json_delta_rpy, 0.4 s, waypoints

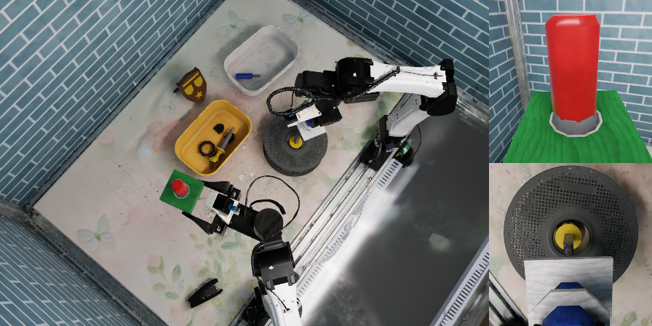R 207 -134 231, 12 19 -97, 87 -50 1, 31. L 276 254 436, 97 24 0, 24 -97 2, 72. Camera 72 344 1417, 17 -21 -96, -79 -62 0

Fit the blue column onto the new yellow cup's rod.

{"right": {"position": {"x": -1.0, "y": 2.9, "z": -9.8}, "rotation": {"roll": 1.6, "pitch": -0.4, "yaw": -0.5}, "grip": 0.00}, "left": {"position": {"x": 0.0, "y": 0.0, "z": -0.1}, "grip": 0.33}}
